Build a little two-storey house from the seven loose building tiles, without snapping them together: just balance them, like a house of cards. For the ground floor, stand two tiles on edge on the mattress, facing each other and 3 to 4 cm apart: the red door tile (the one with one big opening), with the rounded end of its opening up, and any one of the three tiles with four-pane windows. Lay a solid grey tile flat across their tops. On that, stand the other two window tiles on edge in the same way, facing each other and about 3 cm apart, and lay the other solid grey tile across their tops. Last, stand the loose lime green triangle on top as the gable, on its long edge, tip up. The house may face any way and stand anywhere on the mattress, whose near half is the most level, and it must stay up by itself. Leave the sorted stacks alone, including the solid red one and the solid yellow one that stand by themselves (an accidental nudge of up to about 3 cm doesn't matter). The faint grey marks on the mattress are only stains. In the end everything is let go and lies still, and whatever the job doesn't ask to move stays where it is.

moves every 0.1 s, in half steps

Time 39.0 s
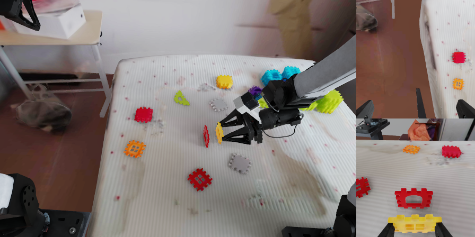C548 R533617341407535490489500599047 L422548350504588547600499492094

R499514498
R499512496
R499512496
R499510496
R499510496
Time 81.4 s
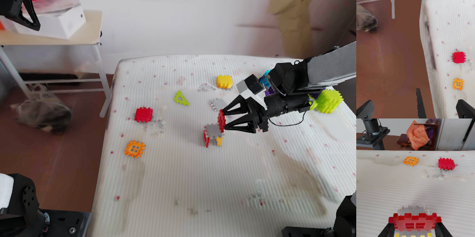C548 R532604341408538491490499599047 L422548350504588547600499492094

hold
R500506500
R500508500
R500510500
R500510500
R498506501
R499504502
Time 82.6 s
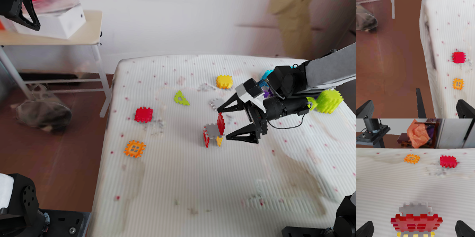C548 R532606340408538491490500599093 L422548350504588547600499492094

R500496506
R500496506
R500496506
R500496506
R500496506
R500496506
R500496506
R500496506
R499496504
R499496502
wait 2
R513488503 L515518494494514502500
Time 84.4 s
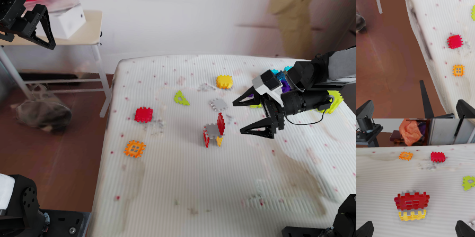C548 R542600342409541500499498600094 L428556348510592537596501472094

R567472471498528486500 L535546484482536503500
R564480468494528485500 L535544484482534503500
R571478472494532485500 L534548482480534503500
R573478471491534484500 L536548482481536505500
R565484472490530486500 L534544480483532505500
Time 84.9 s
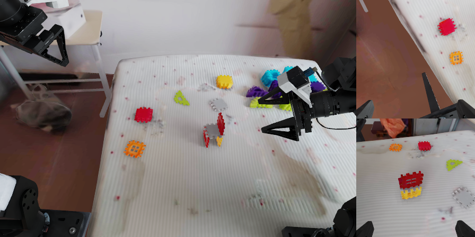C548 R556595338415549518518496598094 L435563346514596526588501452094

R568482469488532487500 L532548481481534507500
R570482466486534485500 L532550481482534509500
R563486466486532487500 L526544482484532511500
R561484465486530487500 L528550482483534513500
R561486465485530490500 L529552484483538515500
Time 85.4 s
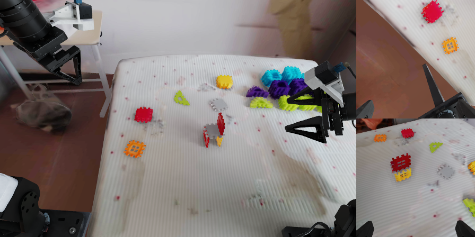C548 R569590335425558533538497592094 L442571343513598514576499435094

R561488466485532490500 L534562482483544519500
R556482470489528489500 L536566482483546519500
R545476475493522490500 L534564482485546521500
R538472481494518493500 L533562483486546523500
R523478487496510495500 L531562485488546524500
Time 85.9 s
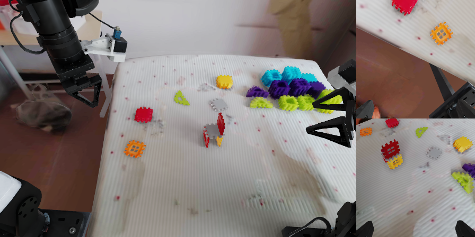C548 R580588331434564541553501585094 L451582340505600502552499415094

R512486490497506497500 L531562483488546524500
R502492491 L531562483490546525481
R502492493 L531562483490546525481
R503492497 L531562483491546527490
R503490497 L527562484493546527500
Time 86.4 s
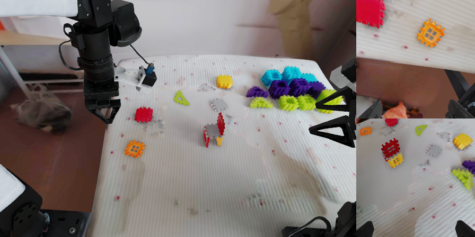C548 R580587330435565540554502584094 L461594338492600498524500403076

R503490497 L527562484495546528500
R503490497 L526562482497546528500
R504490499 L525558485497544528500
R504490499 L522556488499542527500
R504490499 L516550491501536525500
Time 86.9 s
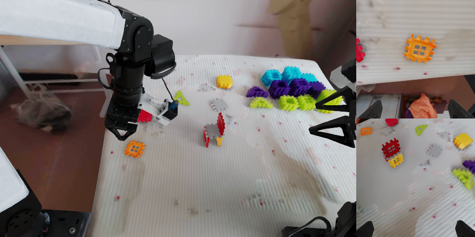C548 R580587330435565539554503584094 L469604335479598501497501400076

R504490499 L510546491501532525500
R504490499 L504538491500526523500
R504492499 L498534492500524521500
R502494499 L493536491498518517500
L490536492498514515500
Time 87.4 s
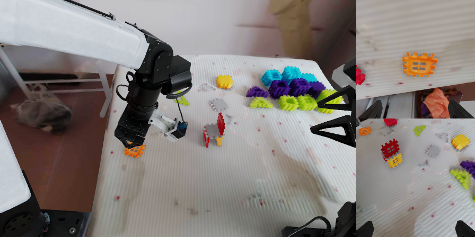C548 R581586330436565541555501584094 L474612334471596508479502402076

L490536492497510513500
L488526493497506511500
L488522493498504509500
L485522492496502509500
L483526490496502509500
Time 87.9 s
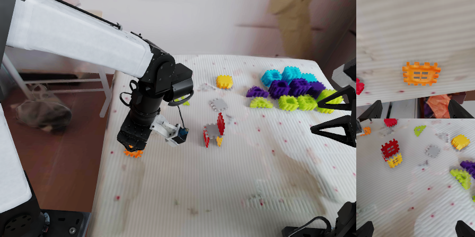C548 R581586330436565541555501584094 L474615334471595510477503403076

L483526490497502511500
L482528488495502512500
L483522490495502512500
L483516490494502510500
L482510488496502509500
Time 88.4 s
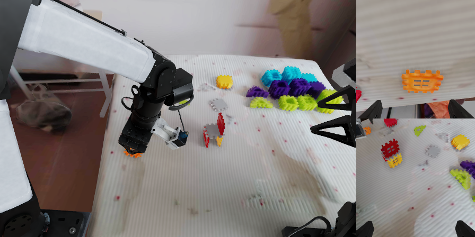C548 R581586330436565541555501584094 L475618334471595510476503403076

L482508488494502510500
L480508489494502510500
L482506488494502510500
L482506488494502510500
L480506489494502510500
L482506488494502510500
L482506488494502510500
L482506488494502510500
L482506488494502510500
L480506489494502510500
L482506488494500510500
L482504488496500509500
L485502490496500507500
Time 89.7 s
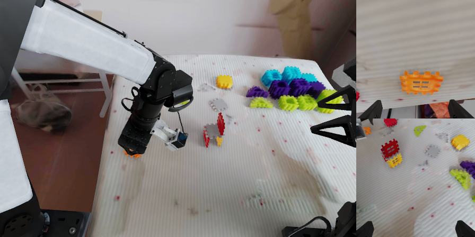C548 R581586330436565541555501584094 L474619334470595510476502403076

L485502490496500507500
L487502491496500507500
L487500491496500507500
L487500491496500507500
L487500491498500507500
L487500491498500507500
L487502491498500507500
L489500491496500507500
L489500491495500505500
L489500491495500505500
L492504492498500507500
L492508492498500507500
L493514491498500507500
L493516491498498507500
L494518493498498507500
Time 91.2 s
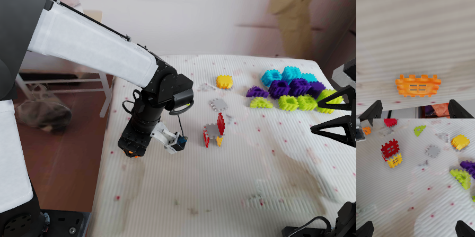C548 R581586330436565541555501584094 L474621333468594509475500403076

L495520495
L495520497
L495520497
L497518497
L497516497
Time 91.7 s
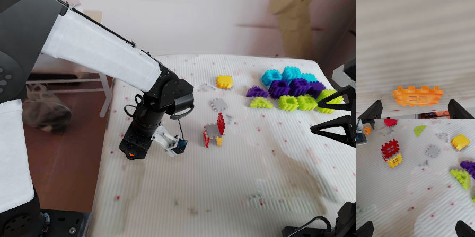C548 R581586330436565541555501584094 L474624333467594508475500403076

L495512497
L495510495
L493508496
L493508496
L493508496
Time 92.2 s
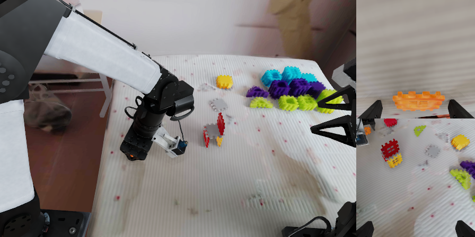C548 R581586330436565541555501584094 L474625333467594509475500403076

L493506496
L493506496
L493504496
L493504496
L493504496
L493504496
L493504496
L493504496
L494504493
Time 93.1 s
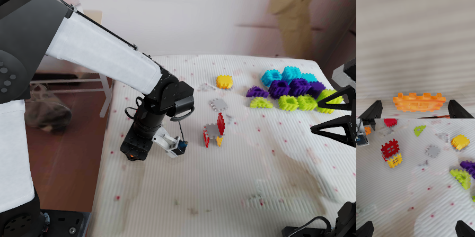C548 R581586330436565541555501584094 L474625333467594509475501403076

L494504493
L495504495
L495504495
L495504495
L495504495
L495504495
L495504495
L495504495499500502493
L495504495499500502493
L495504497499500502460
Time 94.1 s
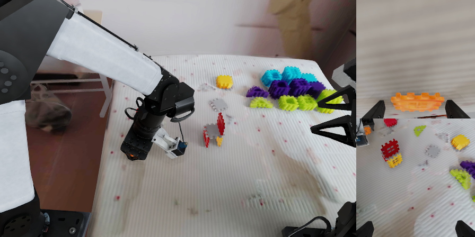C548 R581586330436565541555501584094 L473625333466593509475500403061

L497504497498500501460
L499504498500500500460
L500504500499498498460
L500504500499498498460
L500504500499500498460
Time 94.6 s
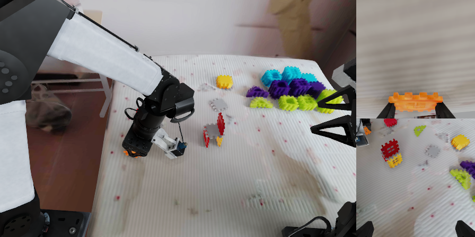C548 R581586330436565541555501584094 L473625333465593509475500403047

L504482499497498490490
L506460498495496483490
L518446499491494467490
L532434502489490453490
L547434506491490444490
L559442504490492441490
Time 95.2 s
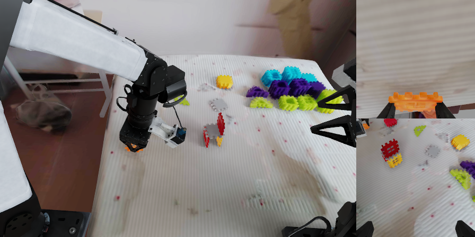C548 R581586330436565541555501584094 L475619333481598503482499402047

L570448506491494438490
L577450510492492434490
L583446514495492431490
L583444516497492430490
L583442514499492430490
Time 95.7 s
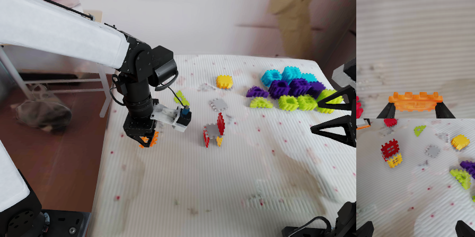C548 R581586330436565541555501584094 L484615334508600496489497401047

L585440514501492429490
L585436516501490429490
L586432520503490427490
L587428524504488426490
L587426524508488425490
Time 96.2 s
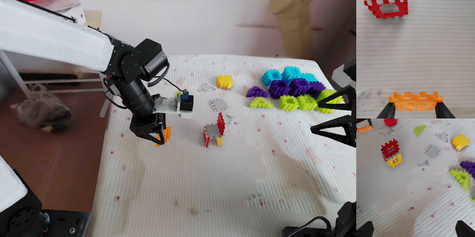C548 R581586330436565541555501584094 L493611334539592494496495400047

L589420527510490423490
L589414529512490422490
L588408534514490422490
L588404534515490421490
L586398534518490422490
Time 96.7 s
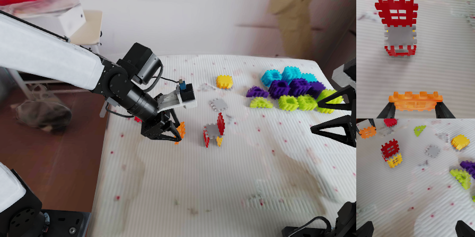C548 R581586330436565541555501584094 L505608335569572499506493400047

L586394532520490422490
L579392532521494428490
L574394529523496433490
L567402525523498440490
L557416519521500447490
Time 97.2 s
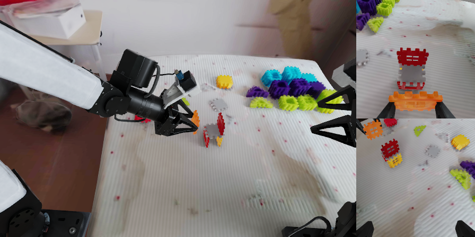C548 R581586330436565541555501584094 L514602338586549509514494401047

L552434515519502457490
L550442515519502464490
L545446512519504470490
L534452511518504474490
L526456511519502478490
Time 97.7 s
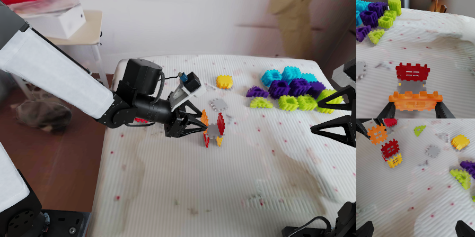C548 R581586330436565541555501584094 L520602339591540510514493401047

L524460512517502481490
L522466511518502483490
L520470511516502483490
L517466510517502485490
L517460510517502485490
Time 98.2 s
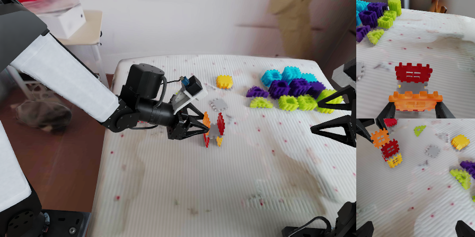C548 R581586330436565541555501584094 L521605340591539510514493401047

L515456508517502485490
L515456508517502485490
L513456509517502485490
L513458509517502485490
L513458509515502486490
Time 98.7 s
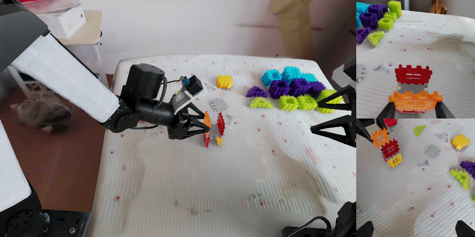C548 R581586330436565541555501584094 L522604340592538511514494401047

L513460509515502486490
L513458509515502486490
L513458509515502486490
L510458508515502487490
L510458508515502487490
L510458508515502487490
L512458507515504487490
L512458507515504487490
L510458508515502487490
L510458508515502487490
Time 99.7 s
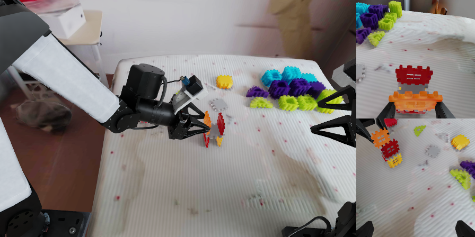C548 R581586330436565541555501584094 L522604340592538511514494401047

L510460508515502487490
L510460508513502488490
L510460506513504488490
L510462506513502488490
L510462506513502488490
L510462506513502488490
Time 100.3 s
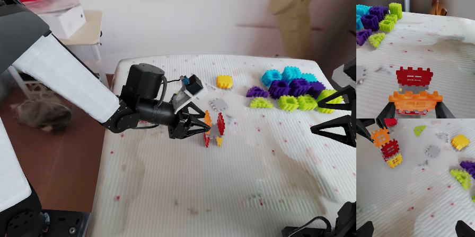C548 R581586330436565541555501584094 L522604340592537511514495401047

L510464506513504488490
L510464506513504488490
L507468504512502490490
L507472502510502491490
L507472502508502492490
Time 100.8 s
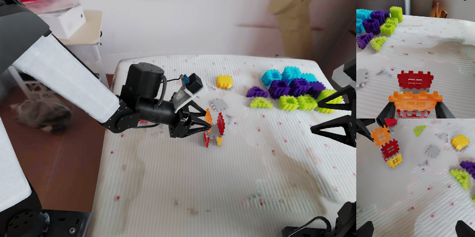C548 R581586330436565541555501584094 L523602340593535512514497401047

L507474502509502493490
L505474503509502493490
L505474503509502493490
L507478504507504494490
L509482504507504496490
L509486504507506496490
L511490503508506498490
L511492503507506496490
L511492503507506496490
